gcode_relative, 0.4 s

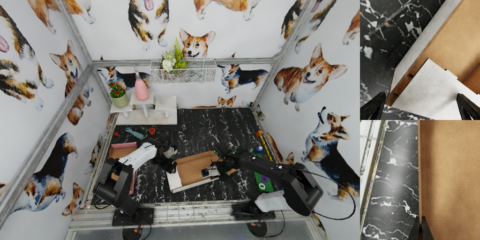R 162 -112 58, -12 42 -90, 97 24 -2, 3. L 226 132 65, -7 -30 -95, -58 -76 29, 91. Camera -121 78 895, 65 -3 -76, -4 -100 0

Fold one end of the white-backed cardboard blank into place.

T1 G91 G1 X-0.7 Y0.6 Z0.0 A0.0 B0.1 C0.3 S0.0
T2 G91 G1 X-12.7 Y3.9 Z-0.2 A0.1 B1.1 C14.1 S91.4
